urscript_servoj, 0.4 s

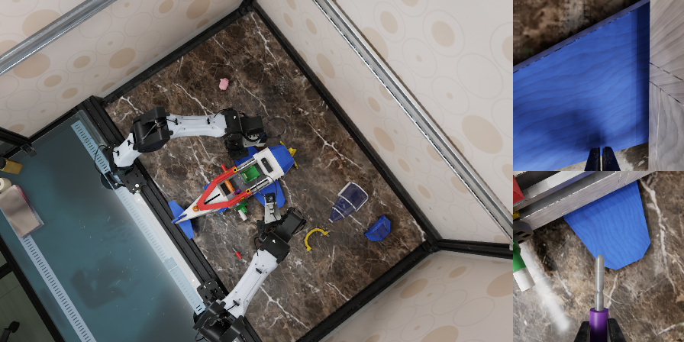R joints 17 93 67 -49 -15 -43, 316 -164 117, 15 33 -93, 87 -49 -3, 12. L joints -24 127 95 -60 19 -6, 355 91 31, -17 -29 -94, -27 -91 33, 3. Camera 262 -157 1346, 9 12 -99, 81 -59 0
servoj([0.3018, 1.6315, 1.1779, -0.8474, -0.2611, -0.7461]) # right
rq_move(220) # right
servoj([-0.4122, 2.2206, 1.6503, -1.0407, 0.3381, -0.1098]) # left
rq_move(248) # left

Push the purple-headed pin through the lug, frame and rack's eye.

servoj([0.3350, 1.5818, 1.1215, -0.8875, -0.4715, -1.1545]) # right
rq_move(255) # right
rq_move(251) # left
